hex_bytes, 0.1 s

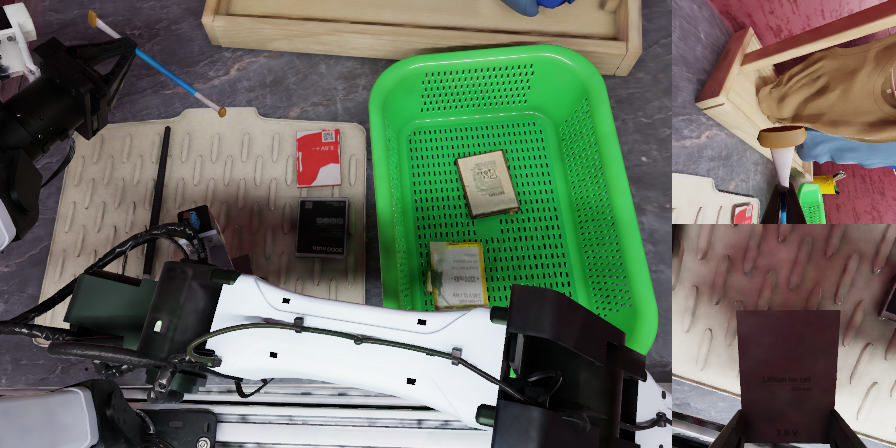R -163 640 128, -9 96 26, 96 2 28, 54. L -276 527 400, 54 24 81, 40 -92 1, 5. Camera 705, -8 94 34, 100 8 0

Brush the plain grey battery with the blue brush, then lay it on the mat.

7EC8058337F37FF7FB8B780080080080280380CFFF
